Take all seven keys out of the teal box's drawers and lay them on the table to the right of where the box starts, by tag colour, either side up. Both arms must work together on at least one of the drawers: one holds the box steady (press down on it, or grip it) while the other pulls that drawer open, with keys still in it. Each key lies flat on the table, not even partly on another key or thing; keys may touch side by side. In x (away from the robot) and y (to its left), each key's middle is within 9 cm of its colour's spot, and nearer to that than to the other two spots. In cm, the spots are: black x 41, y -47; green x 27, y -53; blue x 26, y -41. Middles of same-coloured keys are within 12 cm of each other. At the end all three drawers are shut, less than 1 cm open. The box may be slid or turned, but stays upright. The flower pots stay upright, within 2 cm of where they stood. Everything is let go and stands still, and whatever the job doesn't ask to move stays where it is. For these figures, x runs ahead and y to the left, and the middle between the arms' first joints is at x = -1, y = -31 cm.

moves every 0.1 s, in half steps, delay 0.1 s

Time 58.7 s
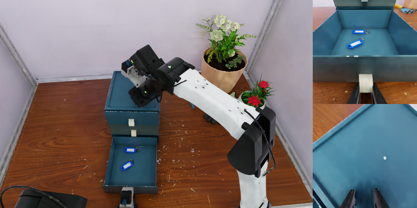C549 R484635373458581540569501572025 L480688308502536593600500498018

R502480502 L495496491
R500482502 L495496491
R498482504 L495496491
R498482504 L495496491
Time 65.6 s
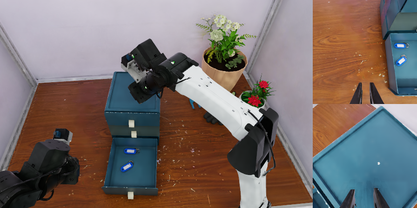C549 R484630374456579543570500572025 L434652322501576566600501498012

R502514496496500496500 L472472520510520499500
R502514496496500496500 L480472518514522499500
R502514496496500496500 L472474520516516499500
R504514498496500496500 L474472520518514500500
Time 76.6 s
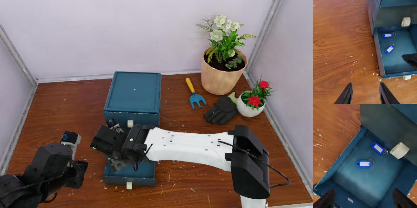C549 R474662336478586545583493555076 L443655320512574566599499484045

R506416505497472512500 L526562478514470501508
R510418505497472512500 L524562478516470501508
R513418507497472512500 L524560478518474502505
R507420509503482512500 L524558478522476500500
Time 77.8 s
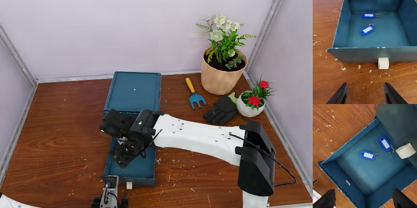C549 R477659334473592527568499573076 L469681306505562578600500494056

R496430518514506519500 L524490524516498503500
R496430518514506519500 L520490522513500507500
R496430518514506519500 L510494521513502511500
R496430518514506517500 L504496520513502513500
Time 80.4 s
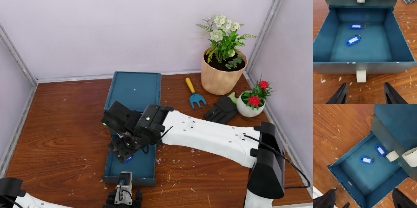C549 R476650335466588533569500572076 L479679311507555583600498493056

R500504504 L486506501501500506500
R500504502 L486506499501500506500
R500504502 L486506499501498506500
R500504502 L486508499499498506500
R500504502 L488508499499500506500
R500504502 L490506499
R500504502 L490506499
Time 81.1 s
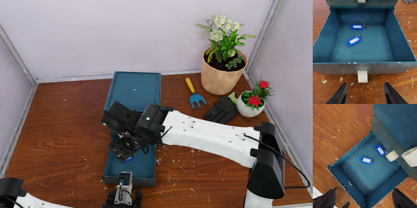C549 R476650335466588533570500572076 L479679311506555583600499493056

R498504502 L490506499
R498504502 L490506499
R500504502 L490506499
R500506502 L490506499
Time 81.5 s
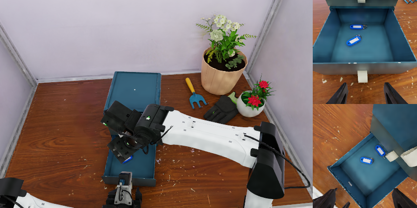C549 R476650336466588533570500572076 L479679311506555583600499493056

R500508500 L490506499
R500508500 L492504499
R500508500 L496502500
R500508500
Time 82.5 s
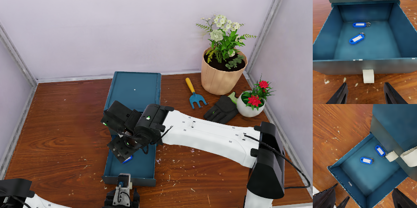C549 R476649336466588533570500571076 L475685312503553585600504493056

R500506500 L526504528515500487460
R500506500 L529492517511502487460
R500506500 L526490506509502491462
R500506500 L514490505507500495482
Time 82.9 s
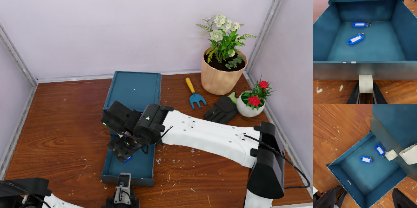C549 R476650336466588533570500571076 L476688315504549587600503494019

R500506500 L512492505506500497482
L512492505506500497482
L509492489506500497490
L508492475506500497490
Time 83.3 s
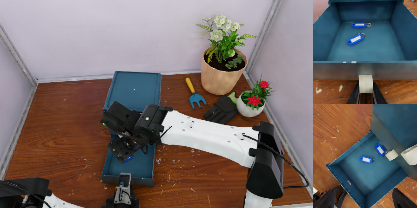C549 R476650336467588533570500571076 L476688315504549587600503494018

L508492477506500497490
L506492474
L506492474
L505494472
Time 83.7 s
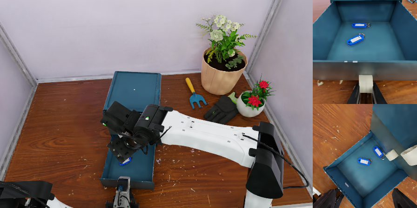C549 R476650336467588533570500571076 L476688312504548588600501495018

L506494478
L504494480
L504492480
L504492480
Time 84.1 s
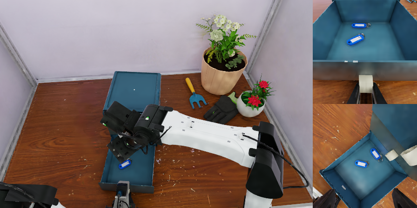C549 R476650336467588533570500571076 L476688309504548588600500495018

L504492480
L505492486
L507492491
L507492495
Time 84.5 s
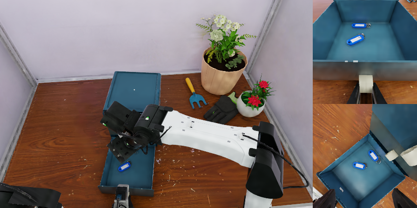C549 R476650336467588533570500571076 L476688307504547588600500495018

L507492495
L506492497
L506492497
L504492496
L504492496
L504492496
L504492496
L504492496
L504492496
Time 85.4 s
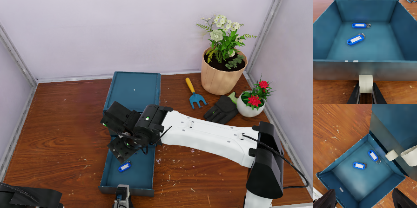C549 R476650336467588533570499571076 L476688306504547588600500495018

L504492496
L504492496
L504492496
L504492496504502502540
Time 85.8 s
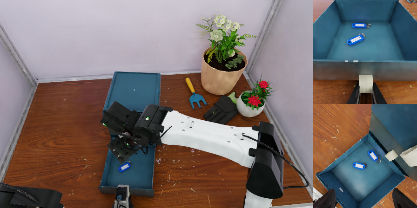C549 R476650336467588533570499571076 L476688306504547588600500496018

L504492498504502502540
L506494499504502502540
L508496499502502500510
L508496497502502498505
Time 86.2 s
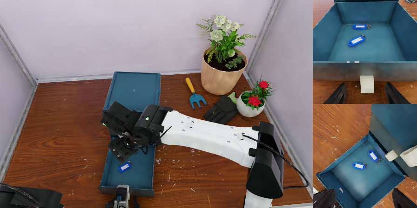C549 R476650336467588533570500571076 L476687306504546588600502495063

L508498497
L508498497
L508498497
L500478478488500499500
L490456459476500498500
L488452455472500495500
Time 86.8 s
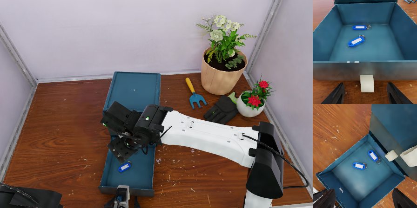C549 R476650336467588533570500571076 L476686305504547588600502494065

L459452470468496495484
L431462488468494503484
L414462496465496505490
L426478495471498507500
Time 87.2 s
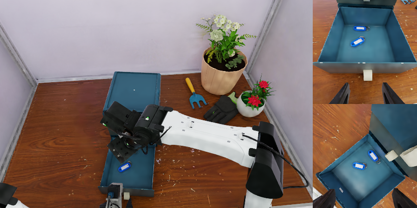C549 R476650336467588533570500571076 L473675301509556582600494493050

L427482507475500514484
L430480518476504518484
L425468527475504514491
L442476517479508512500
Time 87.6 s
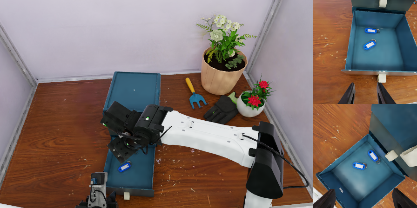C549 R476650336467588533570500571076 L463668305507564577600492497034

L452476518481512514485
L458472524481516514485
L455460536481514508491
L474460524486518503500
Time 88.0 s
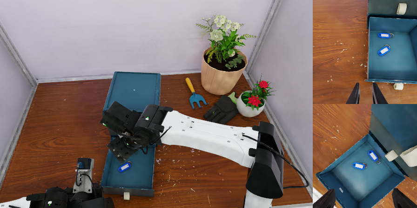C549 R476650336467588533570500571076 L453664309502569573600498499020

R496526498496500498500 L482462522488524503493
R492554497493500493500 L482466526488526503493
R490580495489500491500 L468456537490522497500
R490570495489502491500 L489456531495526491500
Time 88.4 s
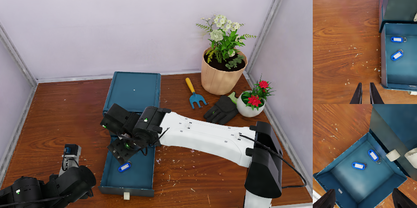C549 R476655336469589532570499571076 L440658315497574567600503502013

R489568491489502493500 L495456530499530492500
R485562491490502497500 L491458533503532490500
R485570489488502497500 L474452540507526489500
R489564487488502497500 L489448537511528487500
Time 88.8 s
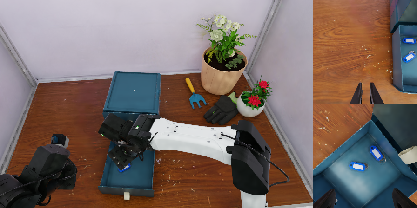C549 R475666335474592529571498571076 L430656319494579562600505503012

R487558487490500497500 L503448536517534488500
R487546489492500499500 L507452535521534490500
R485540491494500501500 L501456534523528490500
R489538491494500499500 L501454534525526492500
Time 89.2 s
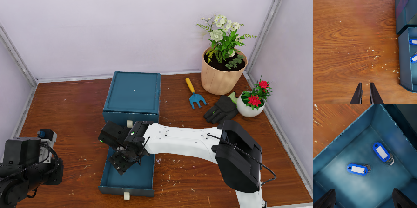C549 R475675335477594526571498570076 L423654320497580560600503501012

R491534491494498499500 L507452537527524492500
R491526491 L509452537527522492500
R493524489 L509452537527520494500
R493522489 L507452537527518494500
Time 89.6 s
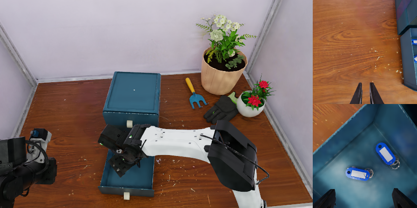C549 R474680335478594525572498570076 L420653321500579561600502498012

R493524489494498499500 L505452537527516494500
R493524489494498497500 L503452536526516496500
R495520489494498497500 L507454537524516496500
R497514490 L511454535524516496500
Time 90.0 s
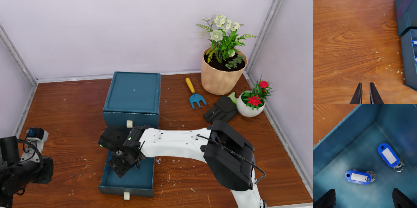C549 R473683335478594525572498570076 L418652321501578562600501496012

R497506490 L513456533524514496500
R495504489 L513456531524512496500
R497504490 L511456531524510498500
R497504490 L511456531524510498500
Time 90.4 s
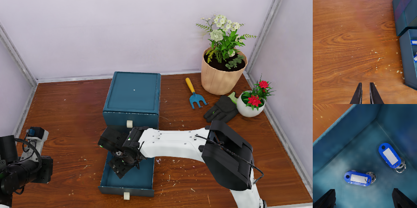C549 R473683335478594525572498570076 L418652322503578562600501494012

R497504490 L509456531524508498500
R497504490 L509458531524508498500
R497504490 L509458531524508498500
R499504492 L509458531522508498500
R499504494 L509458531522508498500
R500502496 L509458529522508498500
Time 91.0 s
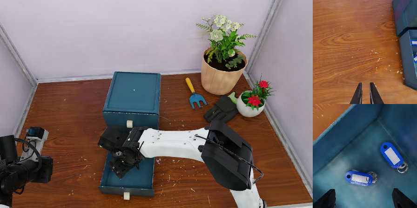C549 R473684335478595523571499570076 L418652322503578563600501494012

L509458529522508498500
L509458529522508498500
L509458529522508498500
L509458529522508498500
R500500500 L500500500500500500500
L500500500
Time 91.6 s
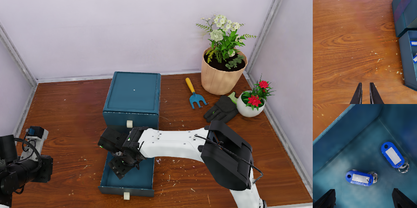C549 R473684334478595523571499570076 L418651322503577564600501494012

L500506498
hold
hold
hold
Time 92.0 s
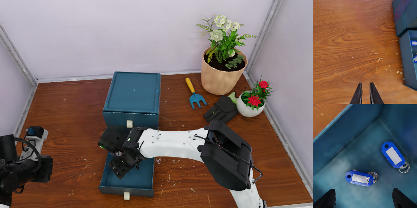C549 R473684334478595523571499570076 L418651322503578563600501494012

hold
hold
R498496500
R498496502
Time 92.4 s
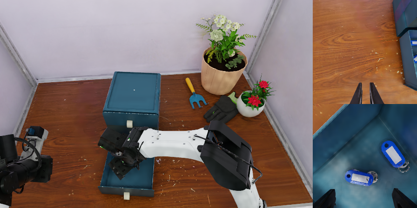C549 R473684334479595523571499570076 L418652322503578563600501494012

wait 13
R492518501502498502500
R482538504502496504500
R482544504502496504500
R488546505
R498538498
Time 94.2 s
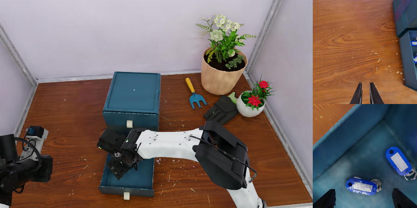C549 R471688335477595523571500570076 L418651322503578563600501494012

R504534496
R507526495
R506520497
R509520495498496498460
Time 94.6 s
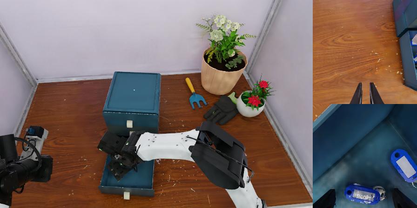C549 R470690336476594524571501570076 L418651322503578563600501494012

R511520493498496496460
R513520491498496496460
R513520491498496496460
R513520491498496496460
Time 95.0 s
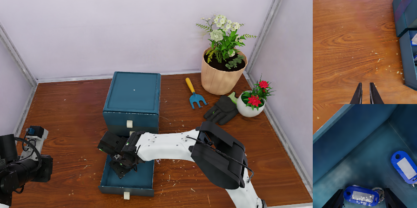C549 R470690336475594524571501571055 L418651322503578563600501494012

R513520491498498496460
R513500493
R511482493
R517460491500496498490
R519438488502494502490
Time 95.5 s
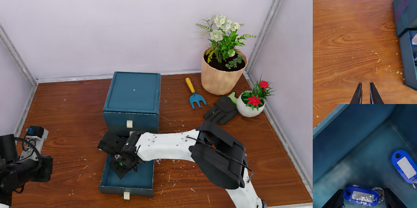C549 R470690335476594524571500571055 L418651322503578563600501494012

R530412483505496509490
R540392478507498515490
R563396472507502515490
R577412467505506511490
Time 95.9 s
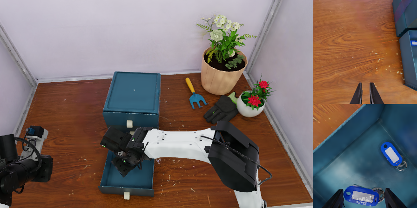C549 R474679334473593525570502571055 L418651322503578563600501494012

R561448473504506504490
R536476483
R515494493
R512502495
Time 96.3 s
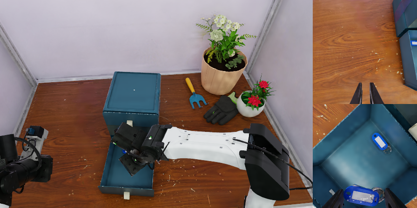C549 R481670331469591526572504570055 L418651322503578563600501494012

R512500497
R512500497
R510500497
R510500497
R510500497
R510500497
R510500497
R508498499
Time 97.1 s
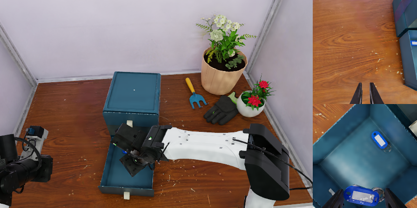C549 R482671330470592526572504569055 L418651322503578563600501494012

R506494501
R502490502
R500488502
R498492502
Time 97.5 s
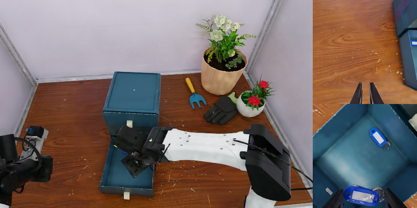C549 R483671330471592527572502569055 L418651322503578563600501494012

R498492500
R498492500
R498492500
R498492500
R498492500
R498494500
R498496500
hold
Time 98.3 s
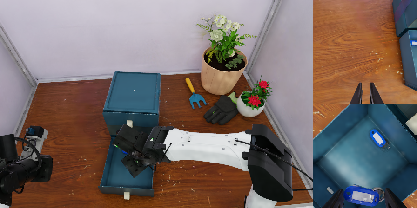C549 R483670330471592527572502569055 L418651322503578563600501494012

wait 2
R526492500500506504490
R556482499500512504490
R576472499499516506490
R581474511501522506490
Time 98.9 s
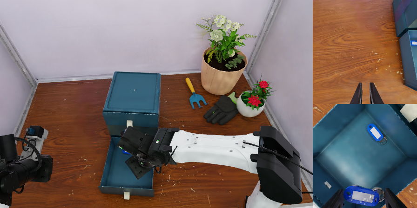C549 R488669328470591528573503568055 L418651322503578563600501494012

R588488524502526504490
R594506529500530500490
R590522530500530496490
R585528532500532496490
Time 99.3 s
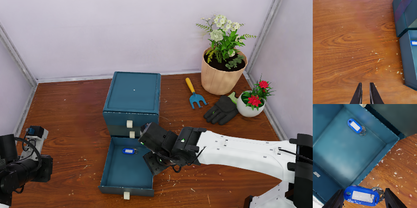C549 R502666330471590532581505558055 L418651322503578563600501494012

R581534534501532494490
R569548534497530494490
R557558537497530494490
R547564536495528493490
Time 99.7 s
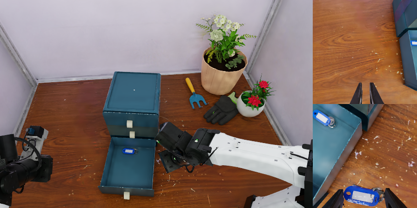C549 R515672334480591535589503545055 L418651322503578563600501494012

R530550527497520494490
R518552524494516495490
R510550519494514495490
R511554517494516495490
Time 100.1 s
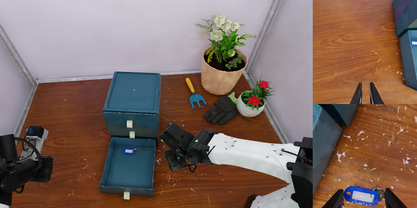C549 R520679337486593535593501536055 L418651322503578563600501494012

R511552513494514495490
R507536513496510498490
R507532513496510498490
R505530511496510498490
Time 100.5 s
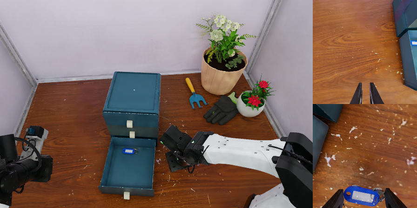C549 R521684338489594533595501531055 L418651322503578563600501494012

R505534507496508498490
R508536505496508498490
R508534505496508498490
R507534507496510498490
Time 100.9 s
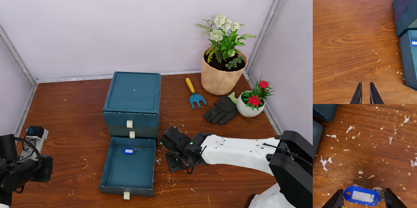C549 R521687338489594533596501528055 L418651322503578563600501494012

R507528507496508496490
R507524507496506496516
R507518507496504496516
R507516507496504496515
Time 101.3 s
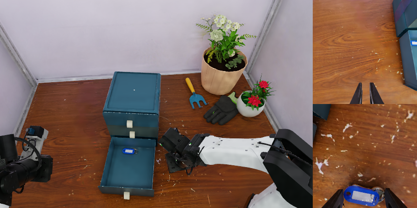C549 R521689339490594533596501526062 L418651322503578563600501494012

R510516505496504496500
R508516505496504496500
R508514505496504496500
R508514505496504496500
R508514505
R508514505
R508514505
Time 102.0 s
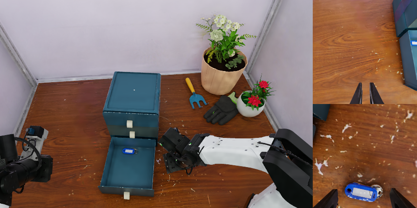C549 R521689339490594533597502526070 L418651322503578563600501494012

R506512505
R502506504
hold
hold
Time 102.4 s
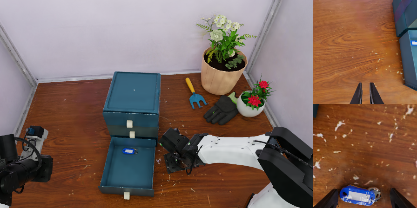C549 R522691339492595531597500524070 L418651322503578563600501494012

R496454504514504503500
R490410503526508506500
R472372501537512509507
R452352502545514514507
R442382501543518512507
